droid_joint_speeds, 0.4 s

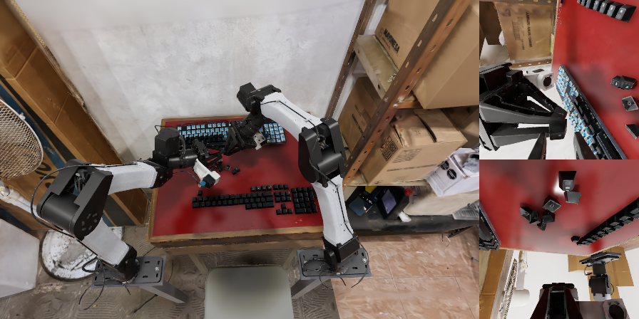R joints 28 127 112 -70 -41 98, 344 0 124, -25 62 -74, -93 -37 0, 16. L joints -27 95 41 28 38 107, 331 29 129, 36 -87 -34, -12 32 -94, 27. Camera -164 -28 853, 54 -1 -84, -4 -100 -1

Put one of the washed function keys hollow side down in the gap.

[0.00, -0.01, 0.00, 0.01, 0.00, 0.01, 0.88, -0.02, 0.06, 0.06, -0.01, 0.01, 0.00, 0.72]
